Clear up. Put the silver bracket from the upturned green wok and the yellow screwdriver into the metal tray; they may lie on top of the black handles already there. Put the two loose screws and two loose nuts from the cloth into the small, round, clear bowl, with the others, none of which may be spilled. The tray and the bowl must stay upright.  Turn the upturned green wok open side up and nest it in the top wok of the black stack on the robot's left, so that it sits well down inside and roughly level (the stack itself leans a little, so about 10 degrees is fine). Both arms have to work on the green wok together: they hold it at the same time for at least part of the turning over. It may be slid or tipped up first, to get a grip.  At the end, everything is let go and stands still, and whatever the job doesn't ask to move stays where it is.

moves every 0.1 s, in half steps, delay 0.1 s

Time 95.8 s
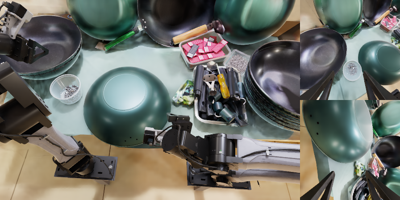C560 R513653313464557574514425565076 L408612365535571561588498452069

R494510471546490485505 L515466490511498497500
R477512475545488487505 L512470491508498498500
R463510481545486494500 L507480492
R446506490543484502500 L500494496
R431504492542478503500 L496502500
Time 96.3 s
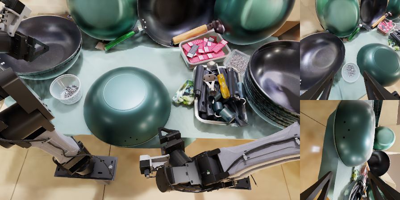C560 R507660304457547577487412546085 L411607364536568564588499452069

R423500497539476504505 L496504500
R423490497536478509505 L497504501
R428478497530480515500 L497504501
R445464498520490521500 L497504501
R455462502516492521500 L497504501
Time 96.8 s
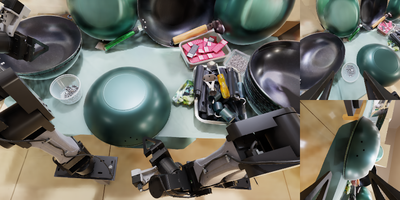C560 R496669302447538576469408524089 L411607363536568564588499452069

R464468502513494517500 L497504501
R472484505513494510500 L497504501
R477486503511494509500 L497504501
R479486504508496509500 L497504501
R481486505508496509500 L497504501
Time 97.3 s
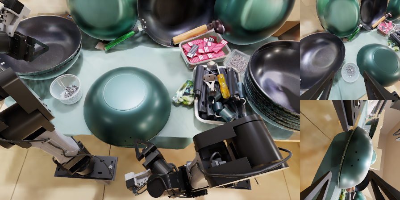C560 R490668301441530575470406514089 L411607363536568564588499452069

R483488506507496508500 L497504501
R481488505508496507500 L499504502
R485486505504498509500 L499504502
R490484506502500508500 L499504502
R494482506501502510500 L497504501
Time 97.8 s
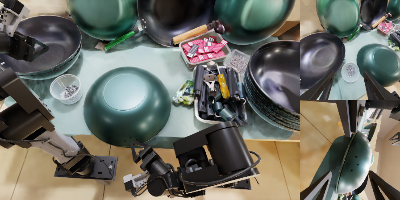C560 R487669300437528573468406509089 L411607363536568564588499452069

R496484507499504509500
R498486508499504509500
R498488508499504509500
R499488506499504509500
R500492504500504504500
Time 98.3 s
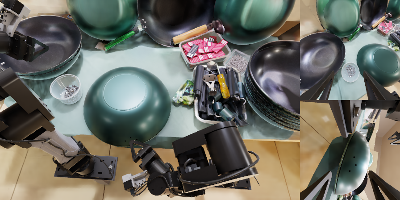C560 R486667301437526573471405509089 L411607363536568564588499452069

R502498504
R502500504
R502500504
R502500504
R502500504
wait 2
R503502502
hold
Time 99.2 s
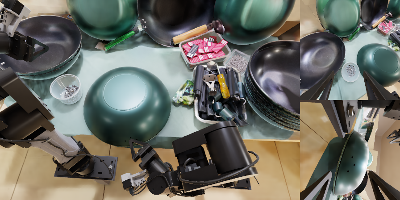C560 R486667301437525573472404509089 L410608364536568564588498452069

hold
hold
hold
hold
hold
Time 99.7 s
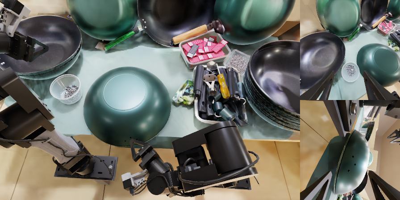C560 R486667301438526574471405509089 L410608364536568564588498452069

R485504514
R471510530
R462514538
R454516531500490500500
R449510524498486503500
R447510520500484504500
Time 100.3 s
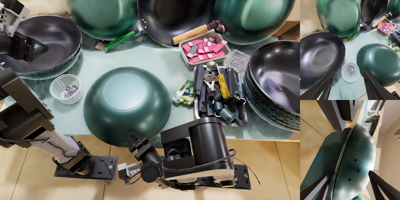C560 R483670309443527578471405511089 L410608364536568564588498453069

R456482509501484505500
R465460501501486505500
R479434497503486506500
R489412496504488509500
R492386502507490516500
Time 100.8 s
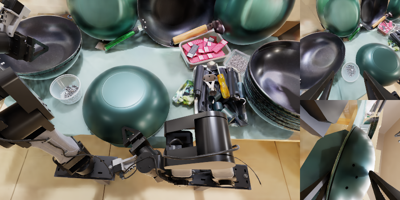C560 R479666312440527576471405512090 L410608364536568564588498453069

R498376508509492517500
R499374518511494513500
R499376522510494510500
R488376528510492510500
R477368528511490513500
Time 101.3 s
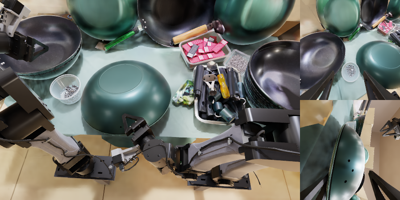C560 R481647316438521576479403510090 L410608363536568564588498453069

R468364535511486518489
R466360538511484520489
R466358543515482522487
R463352543516480525493
R461352547516478528489
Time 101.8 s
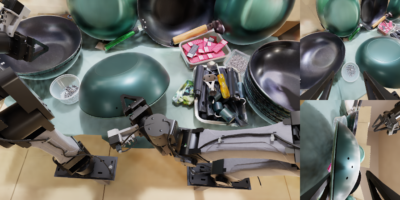C560 R480631325438519576482402510076 L410608363536568564588498453069

R459348550517478531491
R459348555520478533486
R457352558522478534490
R454366559524476530487
R453374561525476528491
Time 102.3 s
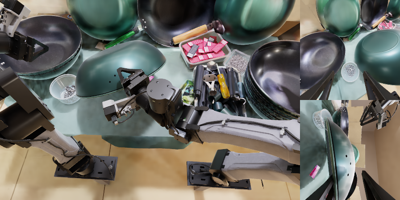C560 R477614340434512574491401508056 L410608363536568564588498453069

R455378562527476529488
R456376560530478531492
R462386542531480530490
R468396523531482527494
R473406510529484526500
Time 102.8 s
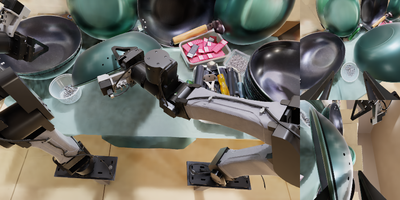C560 R473607354430506571497400506039 L410608363536568564588498453069

R477410508528488523500
R481410510528490523500
R482412511526490522500
R485416510526490522500
R485420505525492521463
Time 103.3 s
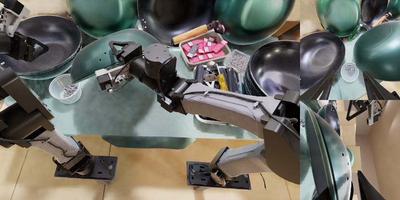C560 R471604356428503570499400504038 L410608363536568564588498453069

R487424502523492520463
R487416495525492521482
R486466488507490511493
R485488487503490506500
R485488487503490506500
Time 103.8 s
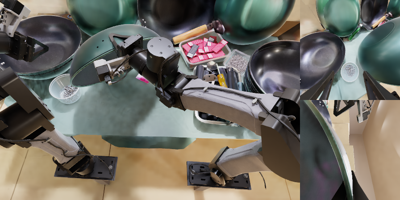C560 R471595359429492570505400494005 L410608363536568564588498453069

R485488489503490506500
R485488489503490506496
R485488489503490506496
R485488489503490506496
R487488490503492506496
R489488491503492506496
R492488493501494505496
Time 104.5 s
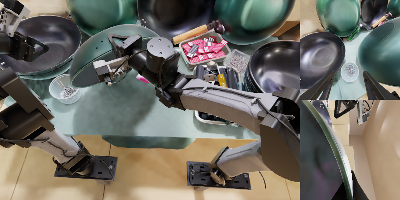C560 R470596359428491569506400493005 L410608363536568564588498453069

R496488495501496505496
R498486496500498507496
R498486496500498507496
R511484513495498509496
R523482532489496512496
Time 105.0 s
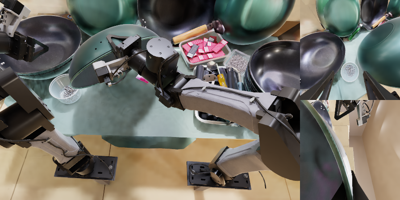C560 R470596358427491568506400493005 L410608363536568564588498453069

R540480555480502519496
R547478571474506522496
R539482560476508518496
R543484557477516517496
R545488554477522517496
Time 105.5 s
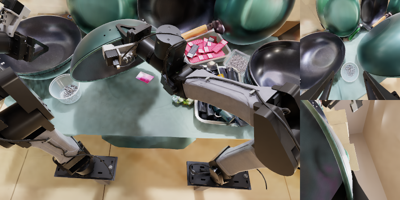C560 R476594369429491570517402505005 L410608363536568564588498453069

R555490557475530520496
R564492560474536522496
R579496559473542526496 L511508504507500495500
R590502561472544528496 L523516509516502493500
R604508560473544531496 L540522514528502488500
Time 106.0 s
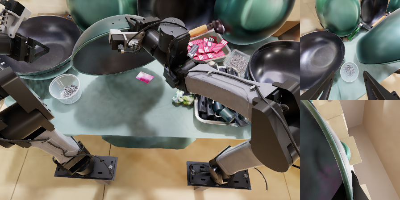C560 R482594376437492578528405513005 L410609363536568563588497453069

R613512556473542531496 L555506525546502488500
R590512540480534523496 L545478526545502494500
R591514534484526521496 L544470535550504494500
R596516534485520522496 L543472541553504492500
R591516530486516520496 L545482533547506490500
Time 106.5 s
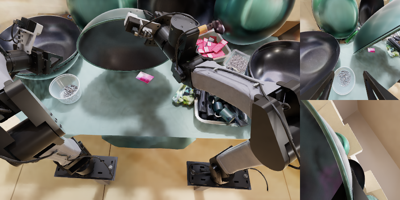C560 R496596384452494588548415521005 L418621364541556572589492455069

R598522531484514523496 L549478535550506490500
R595524532485510522496 L546470540555506493500
R578520524491506516496 L544468532550506494500
R578522524490504517496 L543462537552506493500
R580524525492502518496 L546456540558504492500
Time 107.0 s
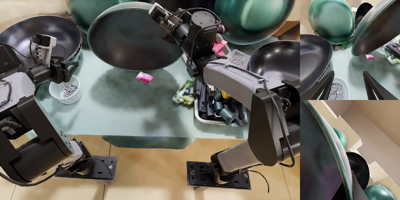C560 R512600391457496590564428527005 L427630367546539580588490454069

R565518519495502513496 L543456534551506495500
R570524522493502517496 L543450537550504497500
R577528523492504518496 L542446543551502499500
R570526519493504517496 L539462536542502499500
R548518509497504510496 L535468539538498499500
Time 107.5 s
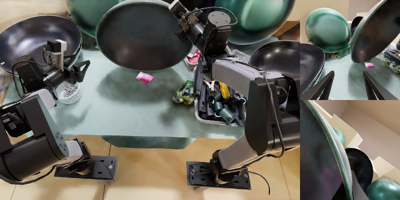C560 R523604397456495590573440532005 L436633371550519584586491450069

R528510500 L529458542538494501500
R515502495503504495496 L533462540536494502500
R511500493504504493496 L520460530530494504500
R510500494504504493496 L513458526529492503500
R510500494504504493496 L511460525527492502500
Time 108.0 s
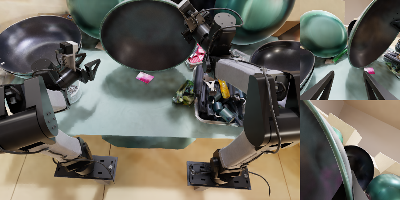C560 R527606398458495590577445533005 L443635376552510585585493448069

R510500494502504492496 L517470523522494501500
R510500494502504492496 L516472521521494500500
R509500496502504492496 L512470519522494501500
R509500496501504494496 L513470517521494500500
R506500497501504494496 L513472517520494502500
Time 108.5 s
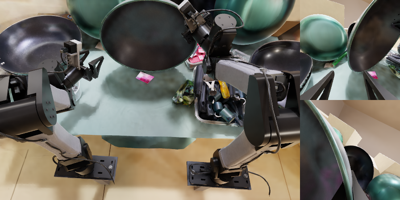C560 R527606398457495590576444533005 L446636380551505586586495449069

R505500499500504496497 L513470514520494502500
R505500499 L507470511518496501500
R505500499 L502470508516496500500
R504500500 L500470507515496502500
R504500500 L501470505513496501500
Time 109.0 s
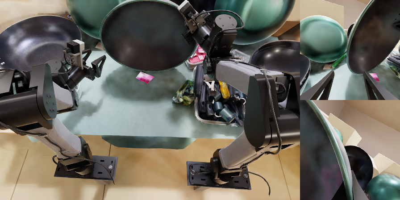C560 R528606397457494590576443532004 L447636381551503586586496449069

R505500503 L501472505513496501500
R505500503 L501476505511496502500
R505502503 L501482503509498501500
R502502504 L499488502
R502502504 L499492502
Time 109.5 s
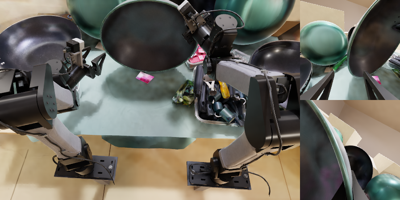C560 R528606397458495590576443532004 L447633381550499587587499450069

R502502504
R502502504
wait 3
L511500520504500500500
L521500540507500500500
L528496555509500501495
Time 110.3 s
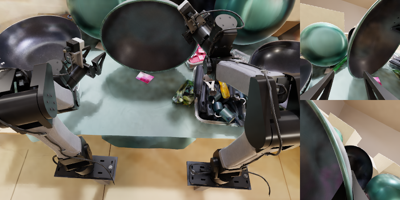C560 R528606397458495591576443532004 L448633383550498587587499450069

L524484562511498502495
L510478543511496502500
L509482540509496501492
L510488536504496500492
L515490539
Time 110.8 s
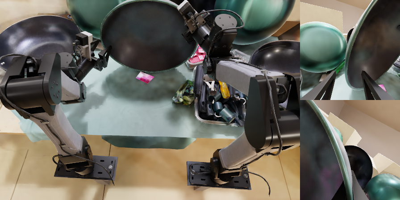C560 R528606397458495591576443532004 L453633391551496586586501449059

L509490528
L504498525500496500492
L502504524497496501492
L506506526
L507506525
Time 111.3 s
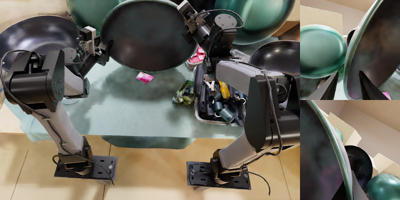C560 R528606397458495591576443532004 L456631395550493586586502450050

L507508525
L505510524
L503508523
L502508517496498502460
L500508512496498502460
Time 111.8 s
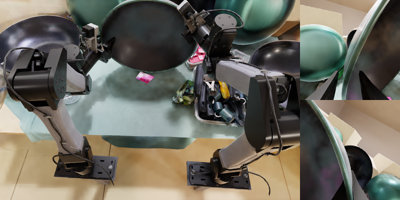C560 R527606397458495591575443532004 L458630399550493586587502450040

L499510509496500502469
L503512506495502501489
L510510503496506502500
L508510502497506505500
L508512502497506505500
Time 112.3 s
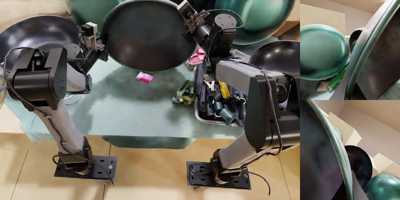C560 R528606397458495591576442531004 L456630400547493588588500453004

L507510500497506505496
L507510500498506503496
L505510499498504503496
L506510497
L505510496
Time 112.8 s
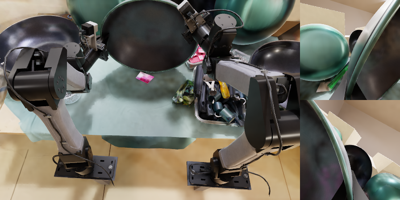C560 R528606398459495591576443531004 L457630401547493588588500453004

L505510496
L505510496
L505510496
L505510496
L505510496
L504510498
R499498506491498499497 L504506498491504504496
R498496515483498502497 L504502498482502503496
R498498524468498503497 L501502494467502504496
R497500529459498504497 L498496487459502507496
R497506526453498505497 L495498481452502507496
R494506522453498505497 L492494477452502507496
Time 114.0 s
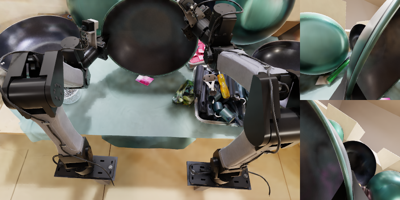C560 R528608402460511591576449540004 L457633401548509587588492453004

R491504516458498506497 L490488473457502507496
R487498511462496506497 L486480471461500508496
R482490508466496506497 L482468471467500509496
R480478507473496507497 L479454472472498509496
R477476503473496507497 L476448470474498508496
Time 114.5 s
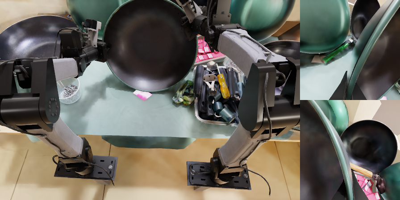C560 R529619404461542582578467553005 L457640397549540577587477457004

R477470503474496508497 L473440471474498508496
R476462505476496509497 L469430473479498509496
R475460504479496509497 L468424475481496510496
R477468500478496510497 L473424475483498506496
R475484495473496510497 L479428472479500504496
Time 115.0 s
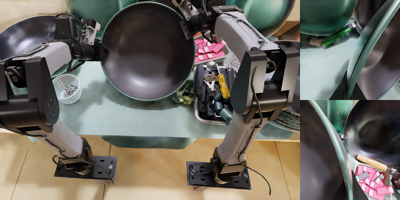C560 R527627403461565565579487560005 L454643390548564560587466465004

R476498489467498509497 L485434470477500500496
R478510485464498507497 L492440470475502495496
R481524480462500506497 L498448467473504491496
R483534474458500506497 L505452464470504487496
R483540469455500506497 L510452459467504485496
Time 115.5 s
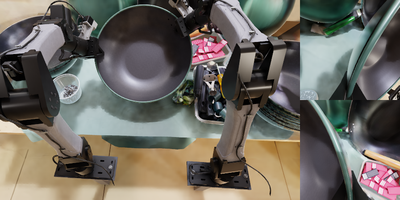C560 R523631402458577548578504562005 L451641385545578544589462475004

R482544467453500505497 L513450457466504483496
R484550460450500506497 L517448454464504479496
R483556453448500507497 L524448447460504477496
R487562451446498506497 L530450444457502475496
R486566448443498506497 L538450439454500471496
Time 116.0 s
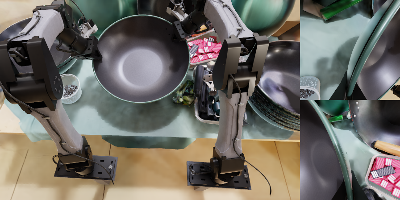C560 R522641400456586525579523557005 L448644382544588520590459485004

R490548453456498505539 L539444444467500469496
R493528457467498504539 L541436450479498469496
R498514455474502501525 L542426455488496468496
R503520455471506497500 L551412472496490463496
R506526453470510496500 L557408485501486459496
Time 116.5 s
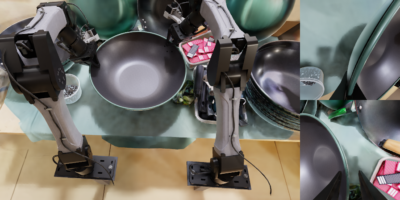C560 R519644400452586516574530560042 L446649376538592501592462487004

R506526453468510495500 L559406490502482457496
R521500452474510497500 L562408489501484454496
R536472454482510499500 L568412486501484450496
R540458463491508499500 L568420486503488451496
R547432467502506501500 L557424477504484454496
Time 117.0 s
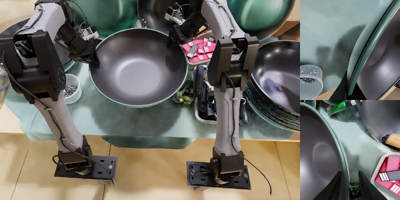C560 R520645398452587512575533557042 L446646376540592501591461489004

R545406466510504503500 L542424471504480456496
R537400464512500503500 L537426468505478459496
R546404460513500501500 L528430459505472459496
R564414461513500498500 L519438451504464461496
R579424463512502495500 L512444451503462463496
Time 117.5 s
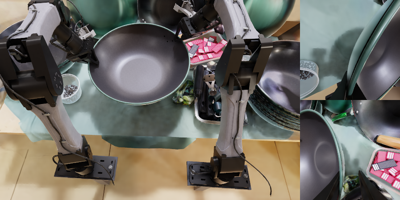C560 R527633395449584518575533558042 L447641372545589505589456495004

R596432454513506489500 L502444457506456466496
R616438447515510481500 L489446466508452470496
R628448447515514474500 L482452471507450472496
R626458439512518463500 L477452473509444473496
R604470428507518460500 L481452473511444474496
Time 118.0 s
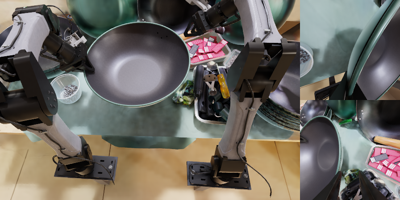C560 R534621388444580523572532562043 L446636361548587510587452508004

R549480431502508469500 L507456483513460473496
R526470427504504470500 L520450481519466472496
R529468422506506469500 L524448482521466471496
R526476432504506472500 L528452488522470469496
R529468426505508471500 L521446491525466473496
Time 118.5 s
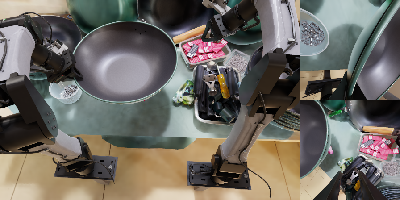C560 R548617378460587530581518555043 L437634352540589520583455533004

R531468430505508471500 L519446495525464473496
R529480434502508473500 L518452501527470474496
R529480434501508475500 L523454509527472477496
R525484436500508477500 L527458518529476478496
R525488436499508478500 L528460523531478479496
